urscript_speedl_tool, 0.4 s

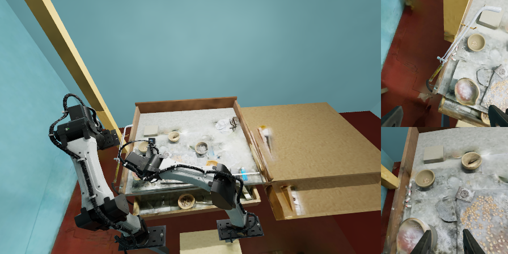R -193 658 409, -14 62 77, 99 12 8, 36. L -378 533 391, -22 88 43, 89 0 45, 93. Camera 878, -1 73 68, 100 1 0

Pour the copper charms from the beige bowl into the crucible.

speedl(in_tool([0.042, 0.253, -0.021, -0.20, -0.18, 0.11]), a=5) # right
rq_move(156) # right
speedl(in_tool([-0.020, 0.135, 0.180, 0.15, 0.44, -0.20]), a=5) # left
rq_move(0) # left
